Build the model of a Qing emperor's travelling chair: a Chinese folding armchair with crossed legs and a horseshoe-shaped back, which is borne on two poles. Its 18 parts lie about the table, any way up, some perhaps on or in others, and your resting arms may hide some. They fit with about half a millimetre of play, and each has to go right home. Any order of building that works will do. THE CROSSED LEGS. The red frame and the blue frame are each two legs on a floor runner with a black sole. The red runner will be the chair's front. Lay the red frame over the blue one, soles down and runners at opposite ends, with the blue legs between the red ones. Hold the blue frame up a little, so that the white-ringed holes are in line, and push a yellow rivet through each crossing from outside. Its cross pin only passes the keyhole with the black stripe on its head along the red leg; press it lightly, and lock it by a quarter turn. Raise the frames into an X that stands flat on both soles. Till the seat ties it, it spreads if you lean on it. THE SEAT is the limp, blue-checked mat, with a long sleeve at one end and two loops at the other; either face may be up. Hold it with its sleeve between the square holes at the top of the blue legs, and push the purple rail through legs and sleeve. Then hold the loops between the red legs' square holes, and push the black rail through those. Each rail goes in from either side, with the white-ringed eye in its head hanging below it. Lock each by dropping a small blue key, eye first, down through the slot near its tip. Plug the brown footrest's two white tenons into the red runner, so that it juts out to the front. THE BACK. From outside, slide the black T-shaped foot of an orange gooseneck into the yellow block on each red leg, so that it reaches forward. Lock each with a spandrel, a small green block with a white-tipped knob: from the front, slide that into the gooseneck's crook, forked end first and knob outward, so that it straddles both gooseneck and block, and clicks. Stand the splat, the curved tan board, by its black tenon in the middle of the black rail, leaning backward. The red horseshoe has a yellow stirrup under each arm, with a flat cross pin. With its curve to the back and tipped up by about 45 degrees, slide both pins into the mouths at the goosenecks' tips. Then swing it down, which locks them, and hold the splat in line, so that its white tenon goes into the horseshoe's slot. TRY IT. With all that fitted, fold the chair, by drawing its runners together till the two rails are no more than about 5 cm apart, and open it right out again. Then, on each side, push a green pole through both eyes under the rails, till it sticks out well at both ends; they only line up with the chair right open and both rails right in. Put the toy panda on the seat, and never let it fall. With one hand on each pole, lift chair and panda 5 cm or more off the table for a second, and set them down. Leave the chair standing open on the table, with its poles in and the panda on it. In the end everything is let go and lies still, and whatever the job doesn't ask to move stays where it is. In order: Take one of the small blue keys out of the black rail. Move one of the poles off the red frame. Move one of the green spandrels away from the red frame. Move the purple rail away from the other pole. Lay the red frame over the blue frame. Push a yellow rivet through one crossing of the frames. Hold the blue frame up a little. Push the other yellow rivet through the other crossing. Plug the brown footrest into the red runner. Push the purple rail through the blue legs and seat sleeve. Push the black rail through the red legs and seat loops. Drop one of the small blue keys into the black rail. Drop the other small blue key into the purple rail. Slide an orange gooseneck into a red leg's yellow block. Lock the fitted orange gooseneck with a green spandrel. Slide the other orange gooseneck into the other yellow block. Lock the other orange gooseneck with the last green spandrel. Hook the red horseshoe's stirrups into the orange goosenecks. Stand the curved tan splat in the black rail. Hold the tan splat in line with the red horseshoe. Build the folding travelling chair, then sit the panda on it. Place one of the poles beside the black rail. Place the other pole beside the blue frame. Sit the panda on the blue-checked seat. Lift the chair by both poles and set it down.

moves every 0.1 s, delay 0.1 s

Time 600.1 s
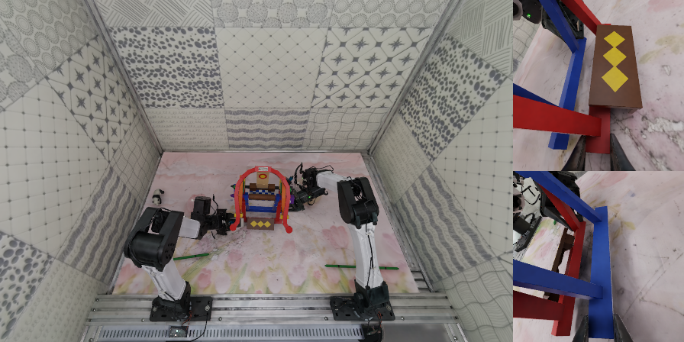C551 R526709369412540473497552585023 L484710356581549533503553415023

R500502499
R500502499
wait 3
R501502502502500499490 L501502498497500500490
R501503504504500499490 L502503495494501500490
R501503506505500499490 L502504493492501500490
R502503508507500499490 L503505491490501500490
R503503509507501499490 L504504491490501500490
R503502511507501499490 L505503490490501499490
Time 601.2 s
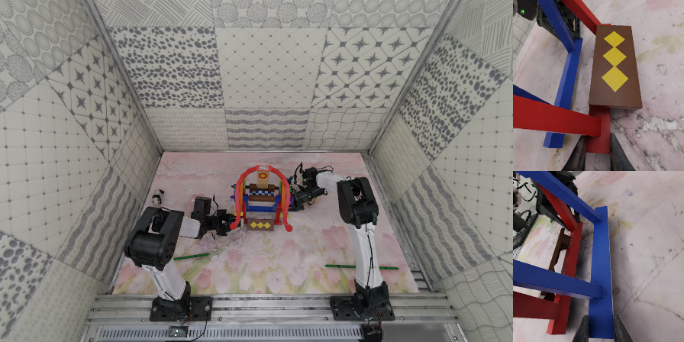C551 R526710370413541474497548587023 L484711355580551531503549413023

R504501512507501499490 L506502490490502499490
R505500514508501500490 L507501490490502499490
R506500517508501500490 L508500490489502499490
R506499520509502500490 L509500489489502499490
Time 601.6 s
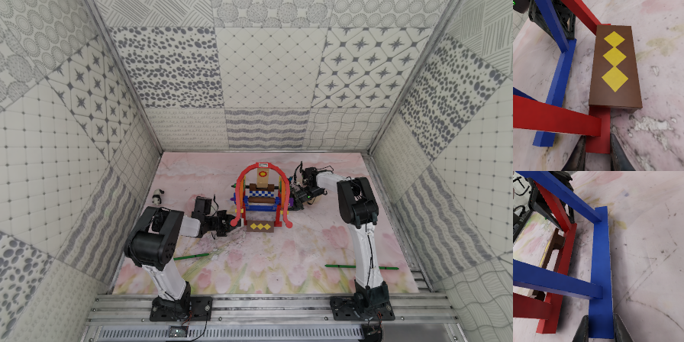C551 R526711372413543476497544590023 L484712353580553528503543410023

R507499522510502500490 L509500489490502499490
R508499523511502500490 L509500488490503499490
R508499525511502500490 L509501488490503499490
R508500526511503500490 L509501487490504499490
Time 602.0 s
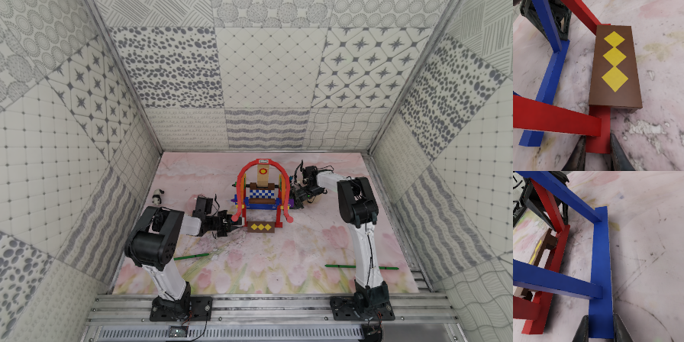C551 R526712375413544479497538592023 L485712352580555525504536407023

R509501526510503500490 L510502486490504499490
R510501526510503500490 L510502486490505498490
R510502523508503500490 L510502485492505498490
R510502522508504499490 L510503485492505499490
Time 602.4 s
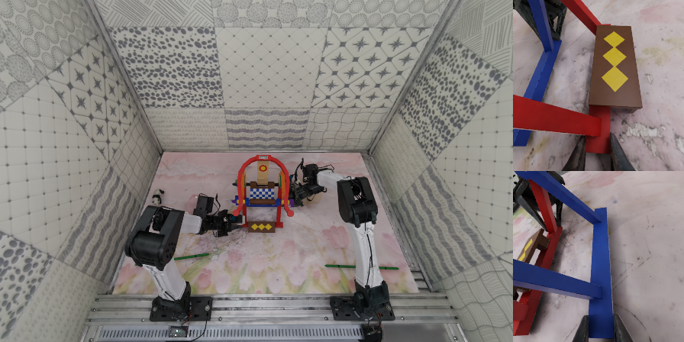C551 R526712378413545481496532595023 L485712352580556522506529404023

R511502522508504499490 L510503484493506499490
R512503523508504499490 L510503484492506499490
R512503521507504499490 L511503485494506499490
R513504520506504499490 L511503487495506499490
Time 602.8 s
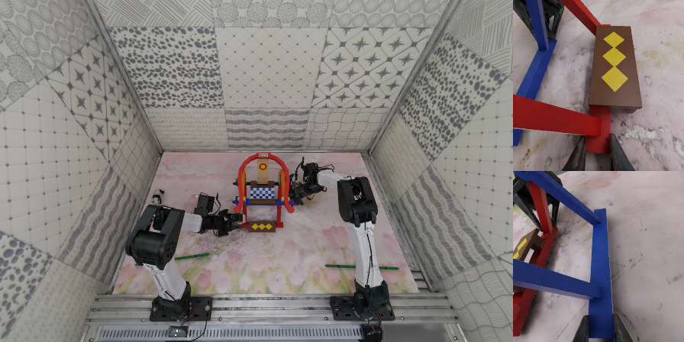C551 R527712380412545483496528596023 L485712352580557520506525403023

R512504518505504498490 L510503486496506499490
R512504518504504498490 L510503486497507499490
R511504517503504498490 L509503486497506499490
R511504516503504498490 L509503486498506499490
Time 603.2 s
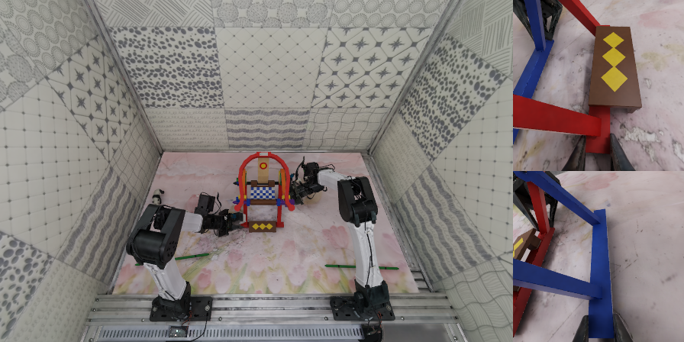C551 R527712382412545484496526597023 L486712352580557519506523403023

R511504515502505498490 L509503486498507500490
R511504514502505498490 L508503487498506500490
R510504513501504498490 L506503488499506500490
R508503510500504498490 L503502490499504500490
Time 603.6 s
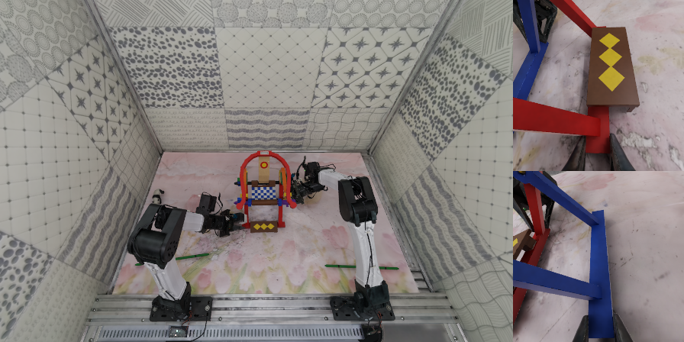C551 R528712383412545485496524597023 L488712351581556516504522403023

R506503507500503497490 L501502492500503500490
R504502505500503497490 L501502492500503500490
R504502505499503497490 L501502492500503500490
R504502504499503497490 L500502493
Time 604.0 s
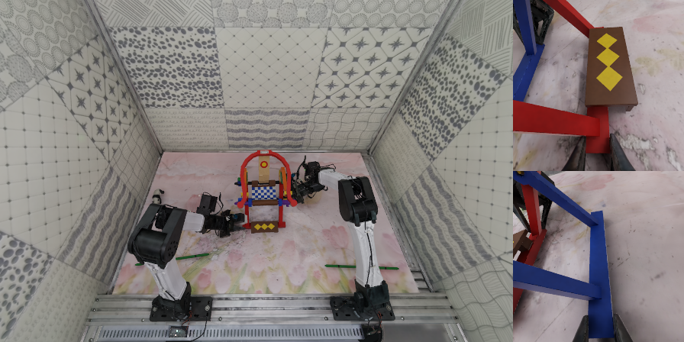C551 R528712384412544486496523597023 L488712350581556516504522402023

R504502503499502497490 L500502493
R504502503499502498490 L500502493
R504502503499502498490 L501502493
R504502503 L500502493
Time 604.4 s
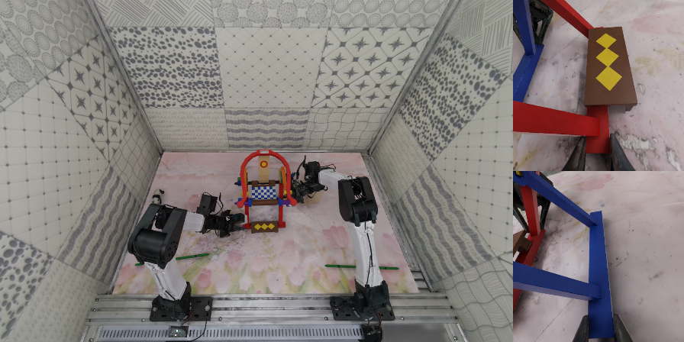C551 R528712384412545486497523597023 L488712350581556516504522402023

R504502502 L500502493
R503501502 L501502493
R503501502 L500502493
R503501502 L500502493
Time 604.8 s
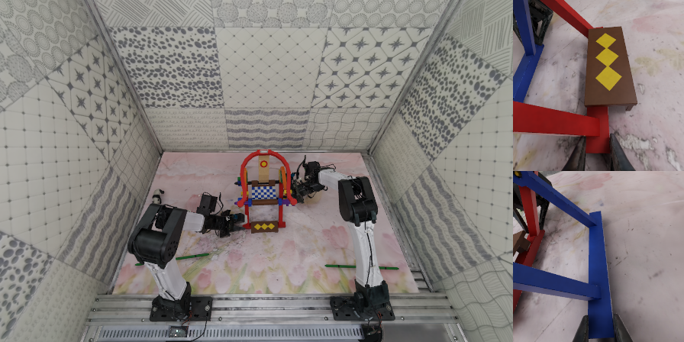C551 R528713384412545487498524597023 L488712350581556515504522402023

R503501502 L500502493
R503501502 L501502493
R503501502 L500502493
R503501502 L500502493
R503501502 L500502493
R503501502 L500502493
R503501503501501499508 L500502492500503500508
R503501504 L501502492
R503501503 L500502492
R502501501502499499508 L499502494499500500508
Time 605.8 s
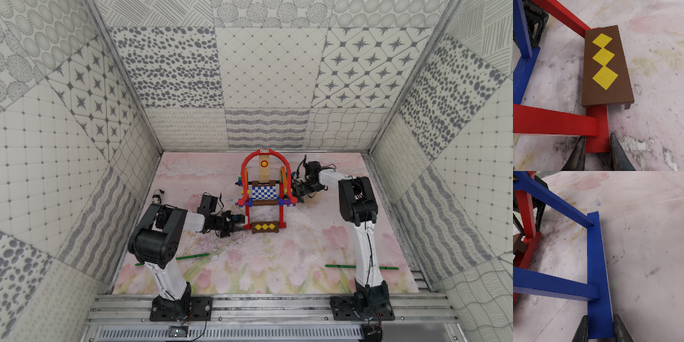C551 R529713385412545488500526597024 L489712349582556513500523403023

R499500498502498499500 L496502498
R499500497502497499500 L495502501499497501500
R499500497502497500500 L495502503498496502500
R499500496502497500500 L495503503498496502500
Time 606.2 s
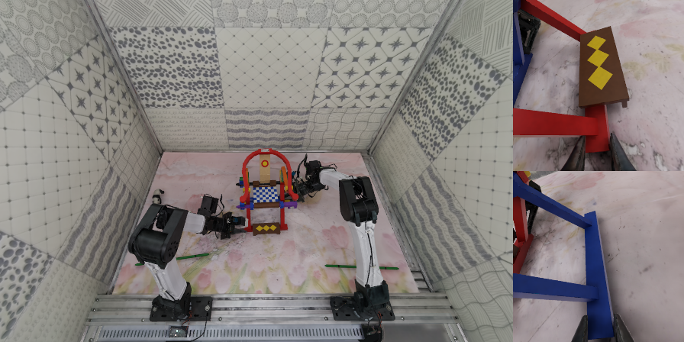C551 R529713386412546489501526597024 L489712347583554511498523403024

R499500497502497501500 L495503503498496502500
R499500498503497501500 L495503503497496502500
R498500497502498501500 L495502503497496502500
R498501498 L495502503497496502500
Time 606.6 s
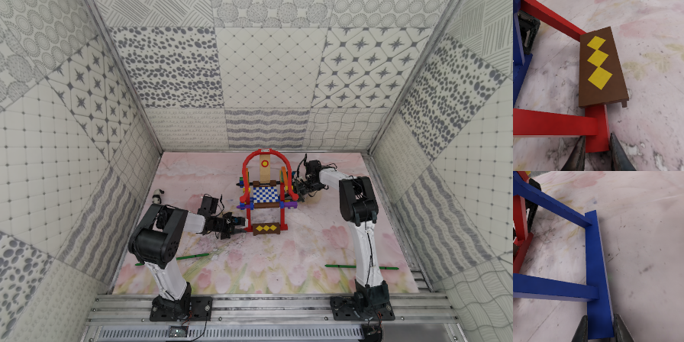C551 R529713386412547489501525597024 L490712347583554511498524403024

R498501498 L495502503498496502500
R498501498 L496502503498497502500
R499501498 L496502502499498502500
R499501498 L497502502499498502500
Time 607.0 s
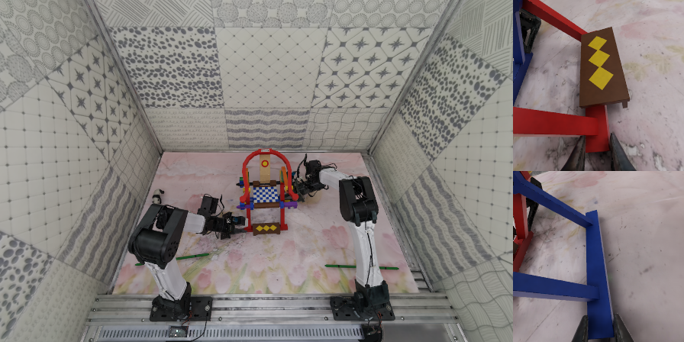C551 R529713386413547489500523597024 L490712347583554512499522403023

R499501497499499501517 L497502502
R499501497499499501517 L497502502
R499501497498500501511 L497502502
R499501497 L497502502
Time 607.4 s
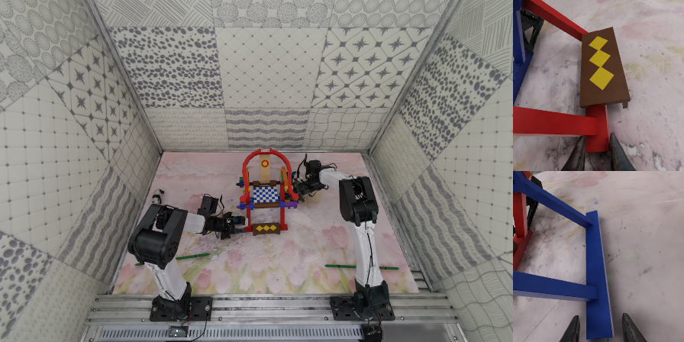C551 R529713386412547489499522598039 L489712347583554512500522402023

R499501497 L498502502
R499501497 L498502502
R509496498 L498502502
R520492500 L498502502
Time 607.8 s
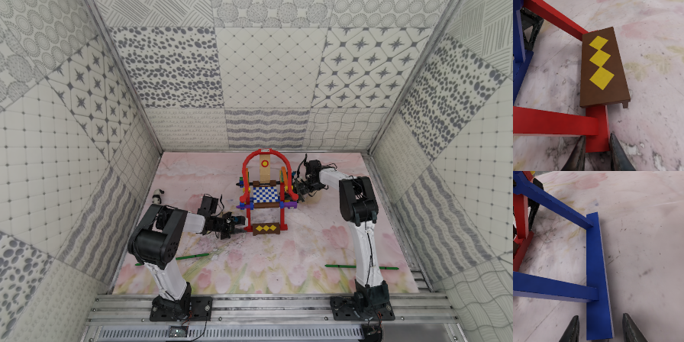C551 R529712386412546489499522598040 L489712347583555512500522402023

R528486502 L498502502
R532482504 L498502502
R532483497501499500500 L498502502
R531487488500498501500 L498502502
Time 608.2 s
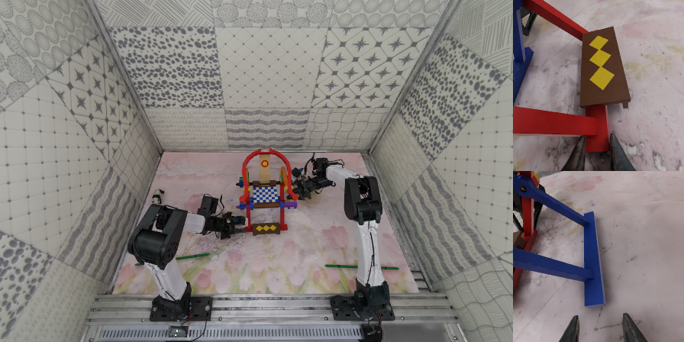C551 R538708388412546490501522598040 L489712347583555512500522402023

R522478472503497504486 L499502502
R513464459506497507486 L498502502
R506449450510497509478 L499502502
R503434454515497510485 L499501502
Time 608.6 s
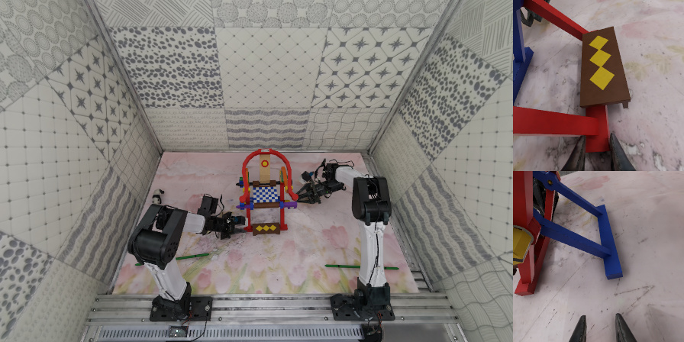C551 R546706379410543489500525597024 L489712347583555512500522402023

R502433457518498511479 L499501502
R502440456516498511487 L499501501
R504450458513498510500 L499501501
R504454462512498509500
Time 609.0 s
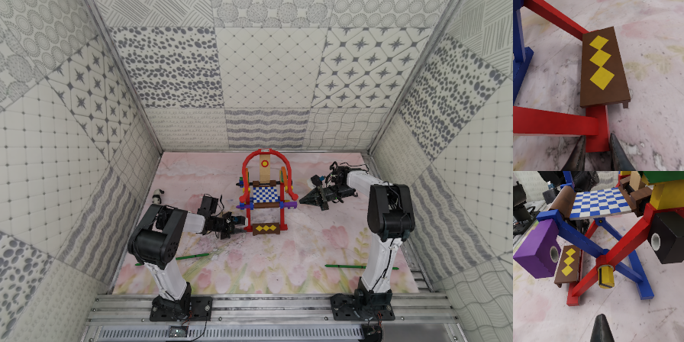C551 R546688365406535493496510599000 L489712347583555512500522402023

R500467473508499507500
R496478481505499504500
R493486489503499502500
R492491492
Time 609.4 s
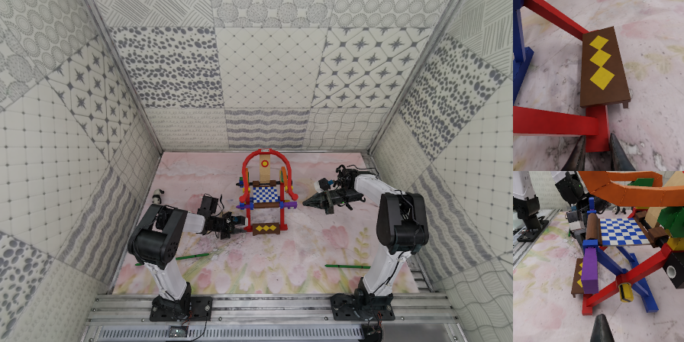C551 R546679358404529495495502600000 L489712347583555512500522402023

R490491493
R491490493
R493490495
R497491496
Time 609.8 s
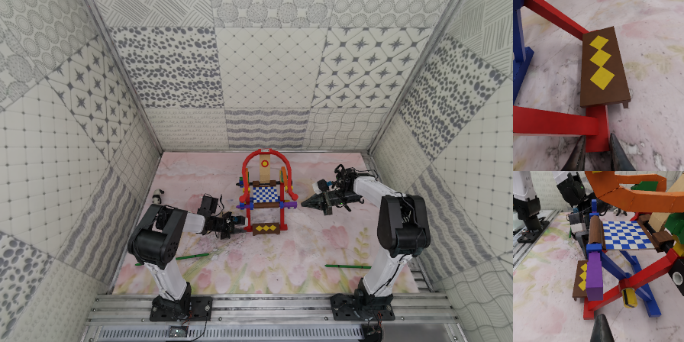C551 R544679357404529495495501600000 L489712347583555512500522402023

R497493496
R497493495
R497493495
R498493496
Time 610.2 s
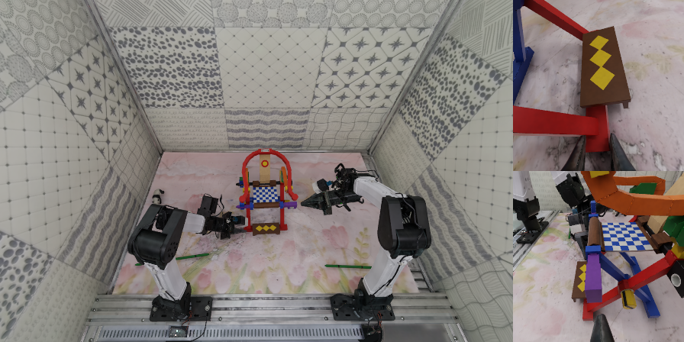C551 R544678356404528495495501600000 L489712347583555512500522402023

R499496497
hold
hold
hold
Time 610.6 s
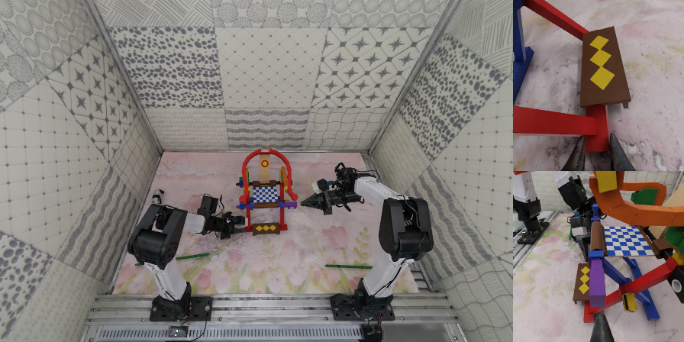C551 R544677356404529495495500600000 L489712347583555512500522402023

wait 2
R496500499
R493501498
R491500499
R491499501
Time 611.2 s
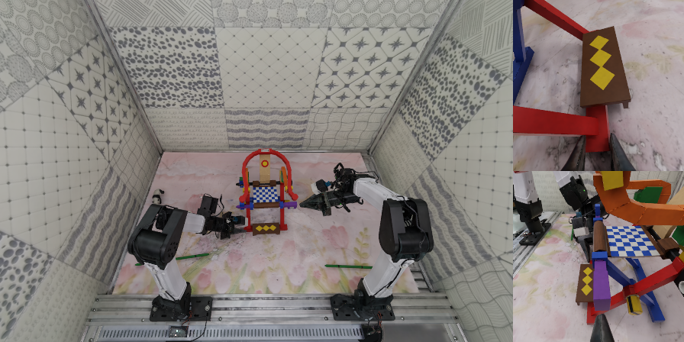C551 R542677354404529494494502600000 L489712347583555512500522402023

R492499504
R495500504
R495500505
R494500505
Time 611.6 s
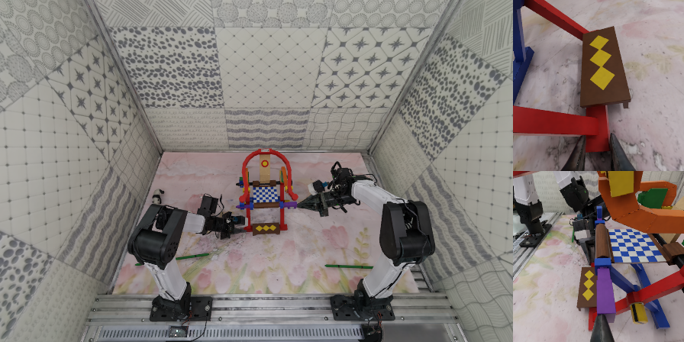C551 R540677354404528494494502600000 L489712347583555512500522402023

R495500504
R495500504
R497500504
R498500504
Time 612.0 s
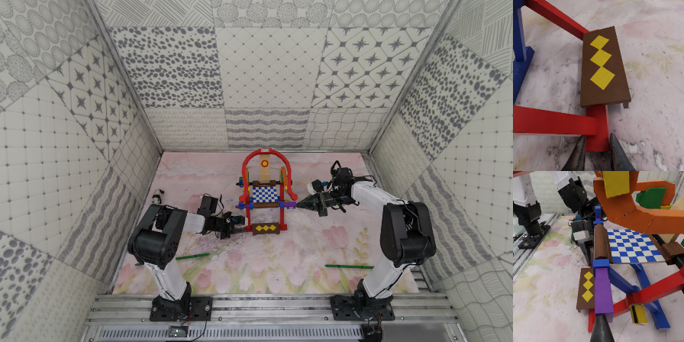C551 R539677354404528495495503600000 L489712348583555512500522402023

R498500503503500500500
R498500503503500500500
R498500503503500500500
R498500502
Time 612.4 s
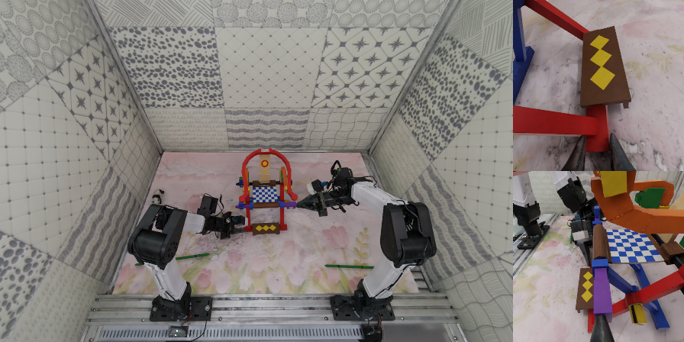C551 R539677354404528495496503600000 L489712348583555512500522402023

R498500502
hold
hold
hold
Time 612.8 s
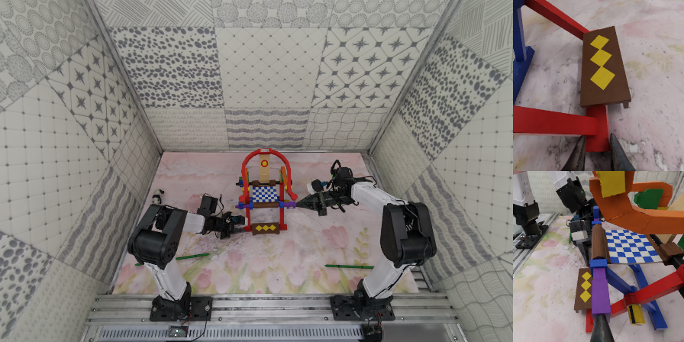C551 R539677355404528496496502600000 L489712348583555512500522402023

hold
R511502503
R524505506499499499500
R522514518497500497514
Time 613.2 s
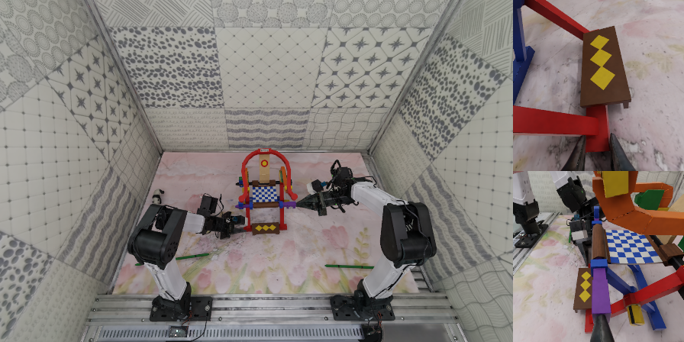C551 R539677355404528496495500600000 L489712348583555512500522402023

R518526526492501495513
R512532526489501493510
R509534529489500492516
R508535531489500491516
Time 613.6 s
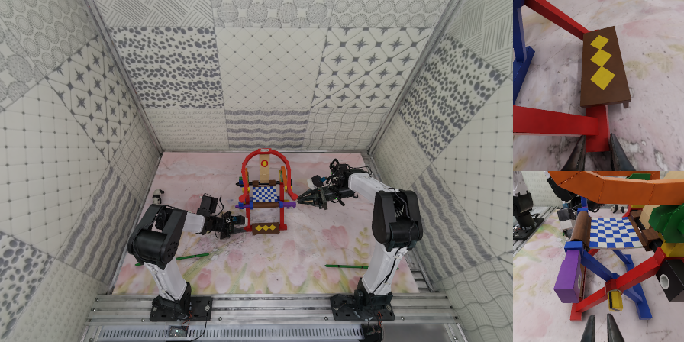C551 R542682364405531494494502600016 L489712348583555512500522402023

R507536531488501491509
R507538529487501490512
R507538529486501490511
R508539530485501490506
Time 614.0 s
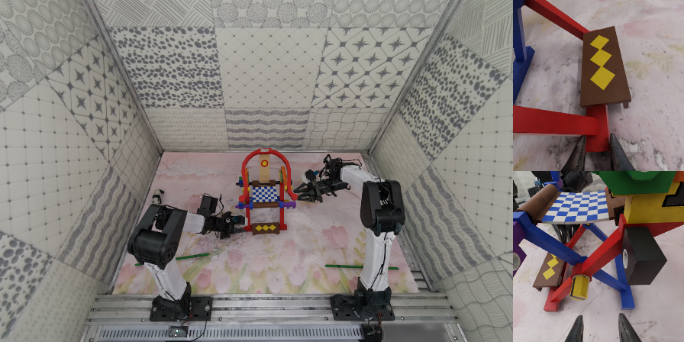C551 R541690374407536492493506600033 L489712348583555512500522402023

R507538526485501490500
R507536519484502491500
R506531512485502492500
R507526507486502493500
